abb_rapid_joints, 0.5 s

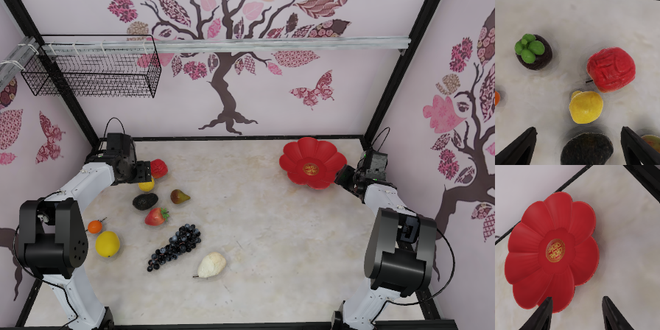R joints -16 99 63 -10 -15 21, 454 -390 113, 71 6 -70, -34 -84 -43, 50. L joints -1 109 82 -31 -5 -6, 482 312 110, 54 8 -84, 13 -99 -2, 81. Camera -124 -58 889, 64 -1 -77, -2 -100 0
T_ROB_R: MoveAbsJ [-16.3,98.9,63.1,-10.2,-14.9,21.4], vmax, fine, tool0;
T_ROB_R: g_MoveTo 50.1;
T_ROB_L: MoveAbsJ [-0.8,109.1,82.5,-31.0,-4.6,-6.5], vmax, fine, tool0;
T_ROB_L: g_MoveTo 81.4;

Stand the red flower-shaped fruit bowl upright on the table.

T_ROB_R: MoveAbsJ [-22.1,117.3,93.8,-43.6,-28.7,23.2], vmax, fine, tool0;
T_ROB_R: g_MoveTo 49.5;
T_ROB_L: MoveAbsJ [-1.1,117.3,97.2,-47.6,-2.6,-7.2], vmax, fine, tool0;
T_ROB_L: g_MoveTo 80.6;
